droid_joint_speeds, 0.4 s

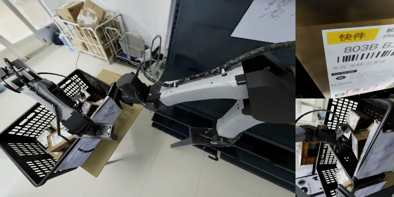R joints 75 104 62 12 7 78, 155 180 147, 35 80 -50, 6 -55 -83, 92. L joints 55 149 87 -52 -2 87, 176 576 -142, -25 -31 -92, -47 -79 39, 87. Camera -84 -4 552, 48 5 -88, 5 -100 -3

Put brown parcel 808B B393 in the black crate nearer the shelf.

[0.00, 0.00, 0.00, 0.00, 0.00, 0.00, 0.00, -0.04, -0.01, -0.23, 0.21, 0.02, -0.04, 0.07]
